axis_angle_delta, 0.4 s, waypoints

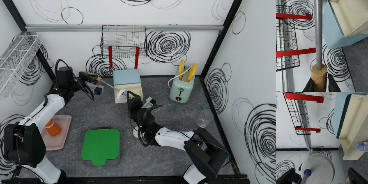R 366 -22 232, 91 41 -2, -2 0 -100, 89. L 485 163 266, 73 -59 -35, -27 22 -94, 22. Camera -132 -48 895, 63 -2 -77, -2 -100 1

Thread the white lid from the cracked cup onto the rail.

right position: -3.2 -4.2 0.5; rotation: -0.06 -0.75 0.66 1.5; gripper: 9.0
left position: 0.0 0.0 0.0; rotation: -0.88 0.24 0.40 0.1; gripper: 0.0
